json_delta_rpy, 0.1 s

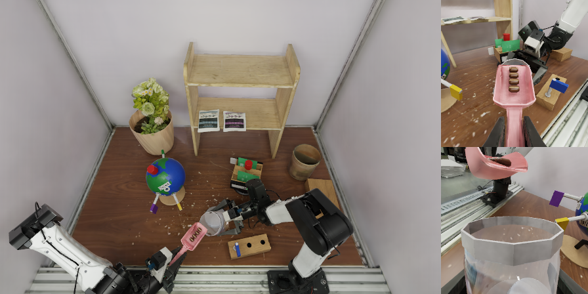R 176 -26 88, -30 93 -20, 90 35 26, 77. L 53 82 156, 75 -64 -17, -65 -76 -1, 22. Camera -125 -42 883, 64 0 -77, 0 -100 0

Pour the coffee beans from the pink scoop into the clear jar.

{"right": {"grip": 0.68}, "left": {"grip": 0.17}}
